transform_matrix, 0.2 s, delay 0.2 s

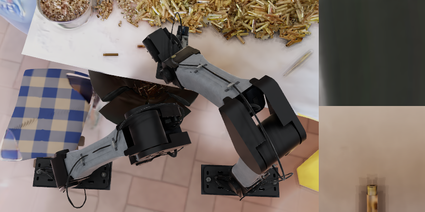R 311 -48 22, 37 -7 -93, -13 -99 2, 37. L 191 53 -158, 69 9 -72, -72 -6 -69, 58. Camera -1 -9 854, 23 1 -97, 4 -100 0
right matrix: 0.921 -0.132 0.367 0.311 -0.114 -0.991 -0.071 -0.048 0.373 0.024 -0.927 0.022; gripper: 0.037
left matrix: 0.107 -0.720 0.686 0.191 -0.994 -0.061 0.091 0.053 -0.024 -0.691 -0.722 -0.158; gripper: 0.058

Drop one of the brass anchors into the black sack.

right matrix: 0.916 -0.141 0.376 0.321 -0.125 -0.990 -0.066 -0.046 0.382 0.013 -0.924 0.012; gripper: 0.036
left matrix: 0.111 -0.710 0.695 0.193 -0.993 -0.059 0.099 0.055 -0.029 -0.701 -0.712 -0.157; gripper: 0.018
